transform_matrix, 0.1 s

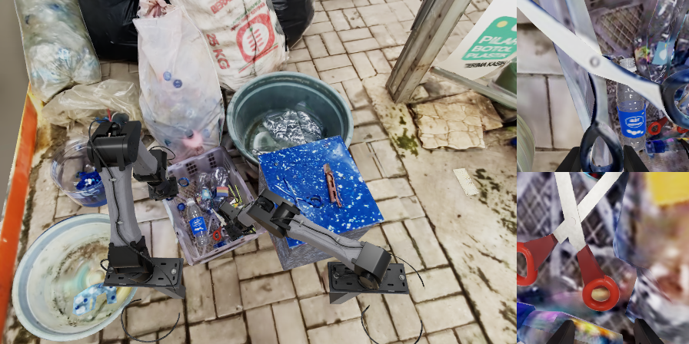R 252 95 -377, 12 20 -97, 59 -80 -9, 48. L 327 347 -179, 15 5 -99, 26 -97 -1, 34. Camera -167 -28 908, 48 3 -88, 3 -100 -2
right matrix: 0.797 0.593 0.119 0.252 0.566 -0.800 0.200 0.095 0.213 -0.092 -0.973 -0.377; gripper: 0.048
left matrix: 0.954 0.261 0.148 0.327 0.256 -0.965 0.048 0.347 0.155 -0.008 -0.988 -0.179; gripper: 0.034

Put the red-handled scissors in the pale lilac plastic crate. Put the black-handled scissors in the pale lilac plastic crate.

right matrix: 0.793 0.595 0.132 0.263 0.565 -0.799 0.205 0.106 0.227 -0.088 -0.970 -0.315
left matrix: 0.954 0.261 0.148 0.327 0.256 -0.965 0.049 0.347 0.156 -0.009 -0.988 -0.178; gripper: 0.000
